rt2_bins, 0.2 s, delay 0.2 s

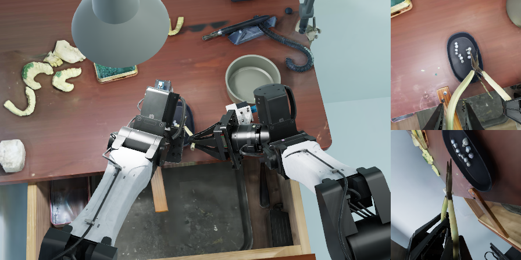R 408 -2 90, 22 89 -39, -58 -20 -79, 8. L 419 64 90, 42 -11 -90, -26 -97 0, 27. Camera 3 42 1119, 38 -4 -92, -11 -99 0

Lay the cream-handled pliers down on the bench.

0 128 128 128 128 128 128 255 128 128 128 126 133 122 255
